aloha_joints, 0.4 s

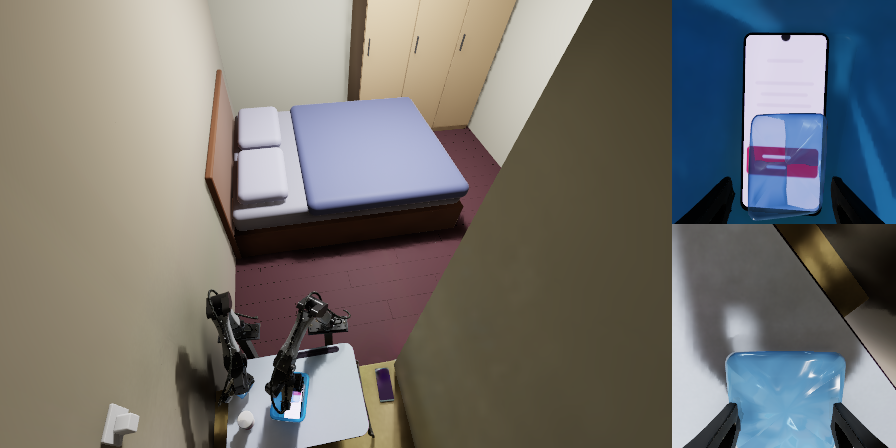R joints 15 91 44 -36 8 50, 260 -185 14, 14 -10 -98, -58 -81 0, 63. L joints -34 106 77 -56 -9 -24, 314 54 80, 17 8 -98, -14 -98 -11, 68. Camera 714 210 1604, -67 6 -74, 9 100 0
[-0.588, 1.844, 1.352, -0.980, -0.162, -0.427, 0.73, 0.259, 1.593, 0.768, -0.632, 0.135, 0.875, 0.67]

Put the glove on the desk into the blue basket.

[-0.592, 1.823, 1.541, -1.253, -0.168, -0.431, 0.72, 0.256, 1.596, 0.771, -0.652, 0.131, 0.874, 0.61]
